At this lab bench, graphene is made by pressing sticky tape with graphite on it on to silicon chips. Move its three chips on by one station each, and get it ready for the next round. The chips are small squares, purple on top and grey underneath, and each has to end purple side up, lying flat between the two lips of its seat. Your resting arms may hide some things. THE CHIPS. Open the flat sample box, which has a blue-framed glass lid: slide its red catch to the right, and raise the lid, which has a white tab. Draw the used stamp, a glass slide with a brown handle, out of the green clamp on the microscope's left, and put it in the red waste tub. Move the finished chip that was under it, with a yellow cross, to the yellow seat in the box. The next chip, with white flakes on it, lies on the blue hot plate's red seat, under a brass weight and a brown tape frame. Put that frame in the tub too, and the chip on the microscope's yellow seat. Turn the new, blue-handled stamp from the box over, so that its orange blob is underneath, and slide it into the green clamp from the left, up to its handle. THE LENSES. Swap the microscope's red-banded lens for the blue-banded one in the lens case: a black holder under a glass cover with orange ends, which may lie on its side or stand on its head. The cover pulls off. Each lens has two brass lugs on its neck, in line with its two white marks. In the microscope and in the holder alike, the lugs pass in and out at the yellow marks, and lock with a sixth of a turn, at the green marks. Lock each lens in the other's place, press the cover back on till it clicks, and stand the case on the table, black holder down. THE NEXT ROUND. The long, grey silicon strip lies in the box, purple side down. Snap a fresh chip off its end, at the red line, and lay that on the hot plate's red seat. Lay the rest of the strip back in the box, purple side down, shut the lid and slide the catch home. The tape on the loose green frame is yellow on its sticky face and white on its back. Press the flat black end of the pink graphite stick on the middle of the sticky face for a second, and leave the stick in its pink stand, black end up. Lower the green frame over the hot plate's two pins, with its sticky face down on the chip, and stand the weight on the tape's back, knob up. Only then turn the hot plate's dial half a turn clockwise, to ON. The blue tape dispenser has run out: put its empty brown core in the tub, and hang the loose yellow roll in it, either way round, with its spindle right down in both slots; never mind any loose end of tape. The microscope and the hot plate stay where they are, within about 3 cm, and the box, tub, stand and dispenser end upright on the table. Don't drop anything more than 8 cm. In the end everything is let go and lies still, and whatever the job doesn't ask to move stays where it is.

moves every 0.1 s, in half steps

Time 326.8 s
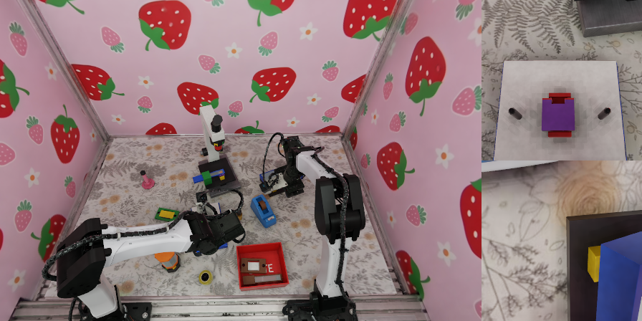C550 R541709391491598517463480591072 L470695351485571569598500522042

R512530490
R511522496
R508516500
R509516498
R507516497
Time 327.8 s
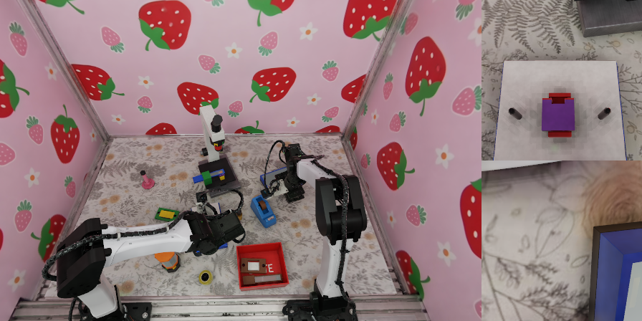C550 R542715391491597521463477590072 L470695351485571569598500522042

R506482491495502495500
R508456491494502497500
R512446488497514506500
R514442490501524515500
R517458487504546533508
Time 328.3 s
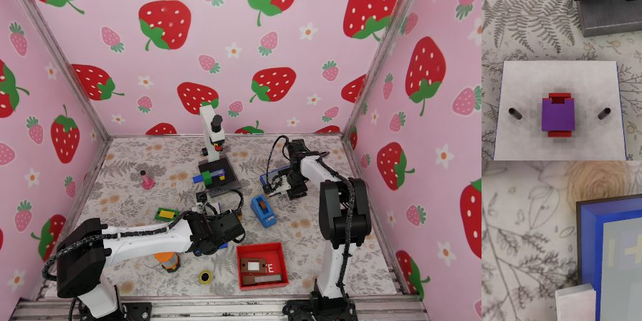C550 R544707391489597524469474592074 L470695351485571569598500522042

R512478482503562549508
R508496479503572560509
R502496490506578566505
R497488504512580567508
R498482512515582570506
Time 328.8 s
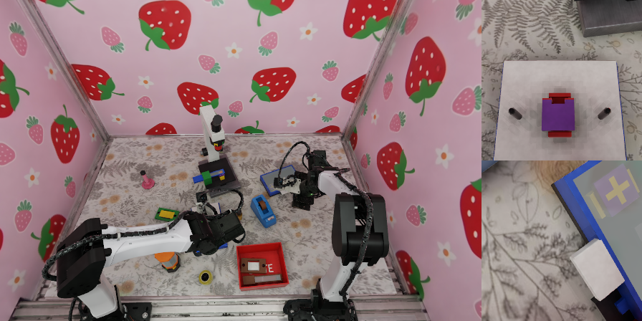C550 R548708384472589535522470593088 L470695351485571569598500522042

R499480514519582571508
R503478517519582571505
R506474522521582571500
R507468526521582571500
R511466527523582572500
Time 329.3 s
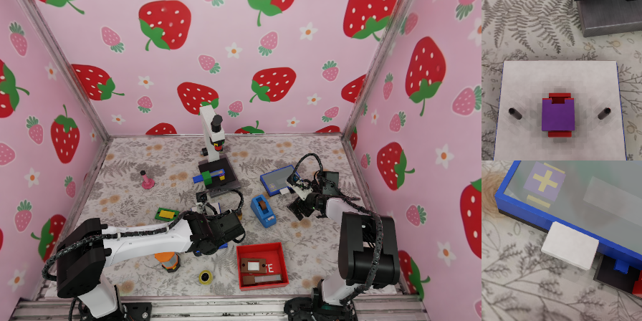C550 R551708381465573558574483565094 L470695351485571569598500522042

R515464527523582570500
R513464529520560553500
R510464534518538534500
R510464534515522517500
R509474526511514508500
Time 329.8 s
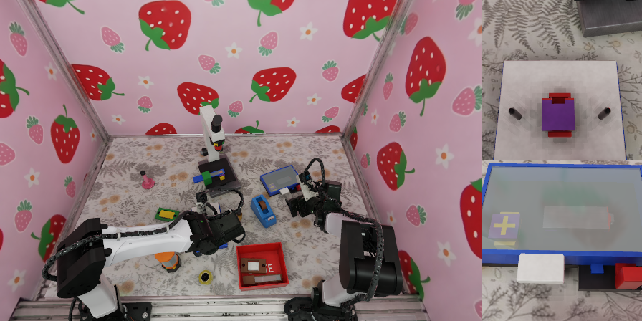C550 R551706382467560573591500541094 L470695351485571569598500522042

R507484518507510503500
R508488514506506503500
R506490513506506501500
R506492511504506501500
R506492511504504501500
R506492511504504501500
R504492511504504501500
R504492511504504501500
R504492511504504501500
R504492511504504501500
R504492511504504501500
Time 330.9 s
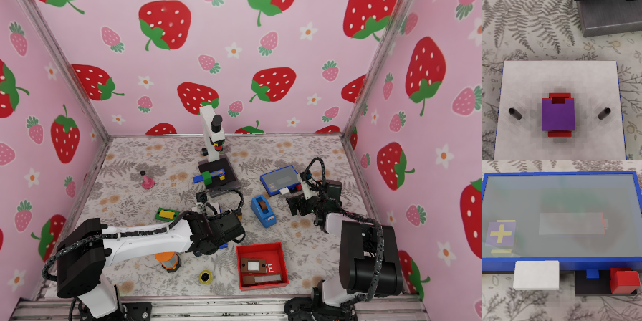C550 R552705383468559574592501540094 L470695351485571569598500522042

R504492511504504501500
R504494509
R503496507
R503498507
R503498505
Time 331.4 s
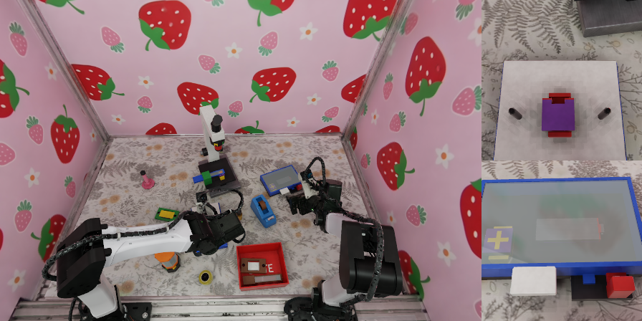C550 R552704384468558575592501538094 L470695351485571569598500522042

R503498505
R503498505
R503500505
R501500504
R503500505
R501500504
R501500504
R501500504
hold
R495510515
R489520524500498498500
R490520522
R489518526
R486512528
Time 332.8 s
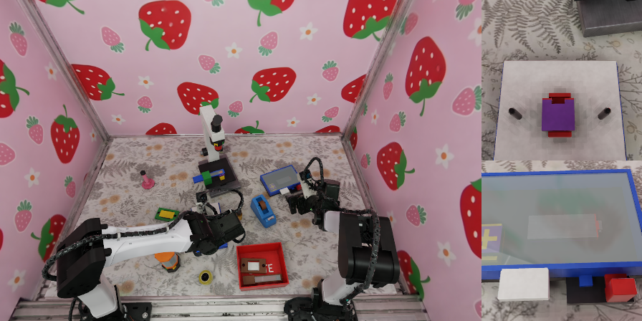C550 R552708386469559574593501538094 L470695351485571569598500522042

R486514532
R488510522
R490508520
R490506520
R490510522
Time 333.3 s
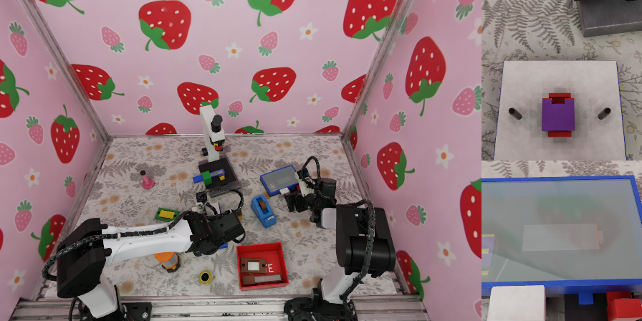C550 R551710389469558575593500538094 L470695351485571569598500522042

R488514520
R488514520
R489510516
R490506512
R490502510
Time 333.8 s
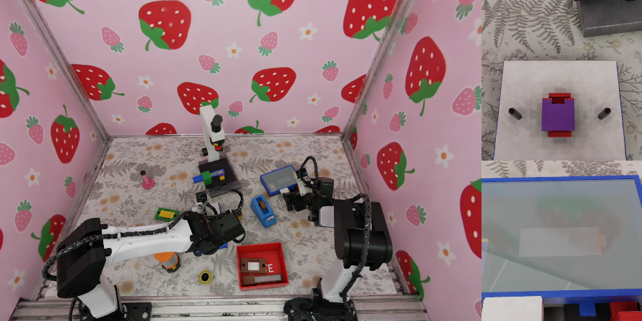C550 R550712391469558575593500538094 L470695351485571569598500522042

R492502509
R493504507
R493504507
R493506505
R493506505
R493506505
R491506504
R493506505
R493504505
R495502505
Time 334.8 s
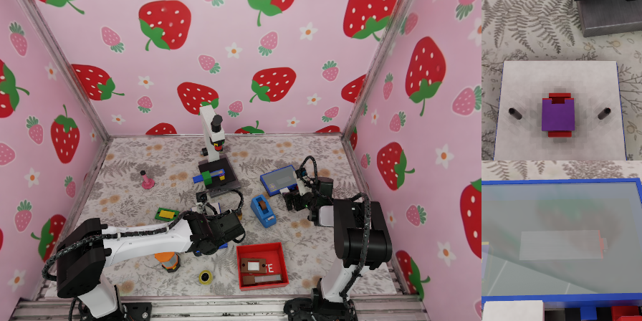C550 R550712392469558575593500538094 L470695351485571569598500522042

R495502505
R493504503
R493504503
R495504503
R497502504
R497502504
R498504502
R496504501
R496504501
R498502502
R498504502
R498502502
R496502501
R496504501
R498504502
R498502502
R496502501
R496504501
R496504501
R496504501
R496504499
R496504499
R496504499
R498504500
R498504500
R498504500
R498504500
R498504500
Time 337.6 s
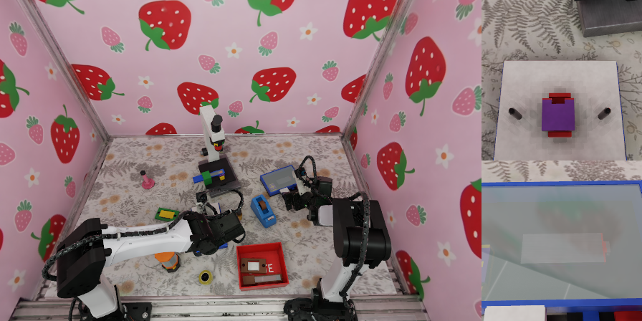C550 R550712392469558575592500538094 L470695351485571569598500522042

hold
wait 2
R497506506
R494510509
R493512513
R495510517
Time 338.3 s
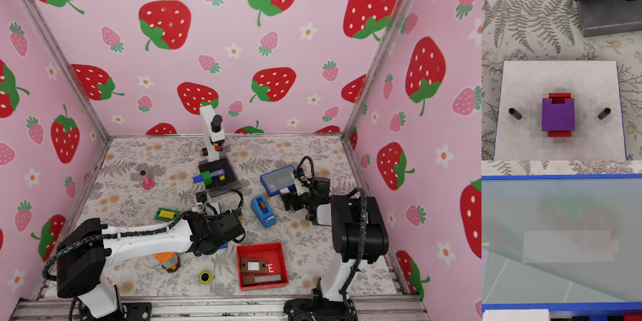C550 R548714393469559574592500539094 L470695351485571569598500522042

R497504514
R497504514
R496504511
R498504512
R498502508
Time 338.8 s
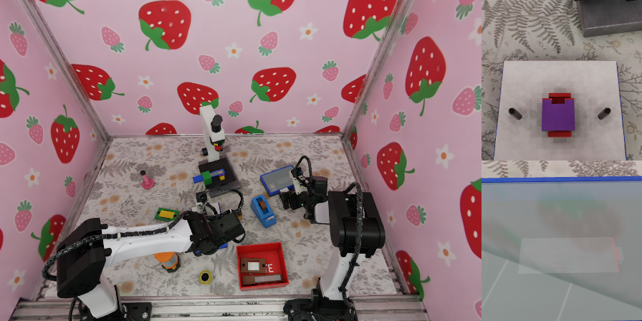C550 R548716395469559575592500539094 L470695351485571569598500522042

R501498506
R499496504502500500495
R498498502502500500495
R498498502502500500492
R496500499502500500492
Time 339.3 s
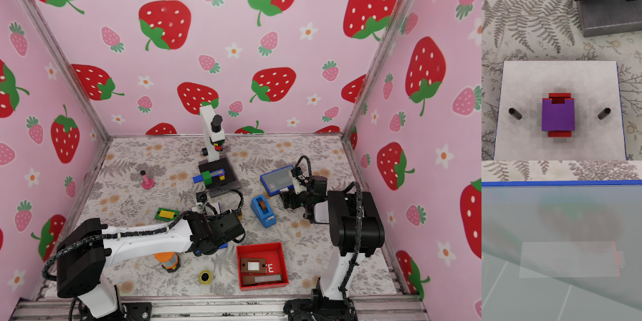C550 R547716396468558575592500539085 L470695351485571569598500522042

R498500500502500500492
R500498500502502500492
R502500498502502500492
R502500498502502500492
R504500499502502500492
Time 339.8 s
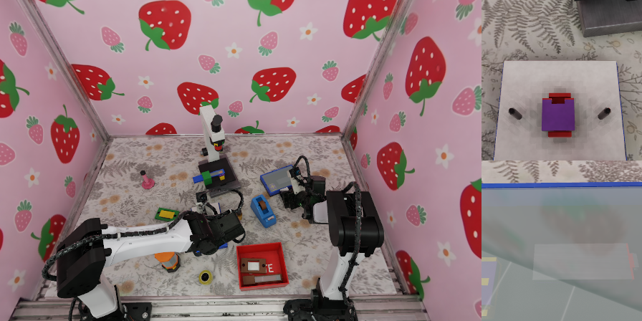C550 R545716395467558574592501540071 L470695351485571569598500522042

R504500499502502500492
R506500499502504500495
R506500499502504500495
R506500499502504500495
R506500499500504500506
R506500499
R506500499
R506500499
R506500499
R506500499
R506500499
R504500499
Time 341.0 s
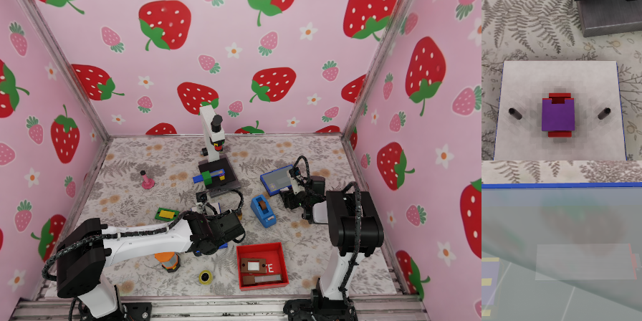C550 R545716395467558575592501540069 L470695351485571569598500522042

hold
hold
hold
R500500498500500500515 L472492507500490500500
R500500498500500500515 L442484513500480500500
